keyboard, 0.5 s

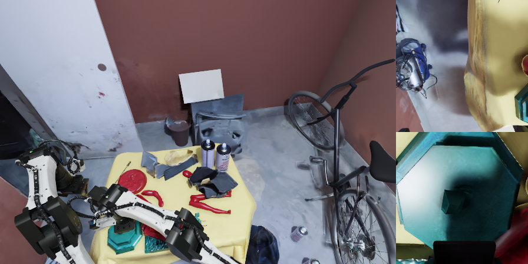R -286 806 285, -9 99 5, -26 -7 96, 41. L -500 737 377, 1 100 -2, 100 -1 0, 79. Camera 889, -1 72 70, 100 2 0

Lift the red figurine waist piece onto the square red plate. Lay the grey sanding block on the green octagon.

R> a7 f20 s4 l1 x6
